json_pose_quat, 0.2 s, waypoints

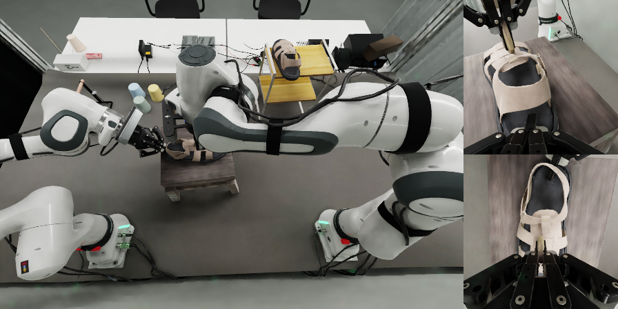R 274 92 351, -3 13 -99, 98 18 -1, 5. L 270 215 304, -20 -76 -62, -96 27 -2, 1. Camera -22 -8 932, 40 -3 -92, -2 -100 2
{"right": {"position": [0.274, 0.092, 0.351], "rotation": [0.053, -0.640, -0.766, -0.041], "gripper": 0.005}, "left": {"position": [0.270, 0.215, 0.304], "rotation": [0.343, 0.537, -0.721, 0.272], "gripper": 0.001}}

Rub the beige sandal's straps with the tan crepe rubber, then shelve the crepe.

{"right": {"position": [0.278, 0.130, 0.354], "rotation": [0.060, -0.645, -0.761, -0.047], "gripper": 0.000}, "left": {"position": [0.272, 0.217, 0.275], "rotation": [0.333, 0.548, -0.725, 0.251], "gripper": 0.000}}
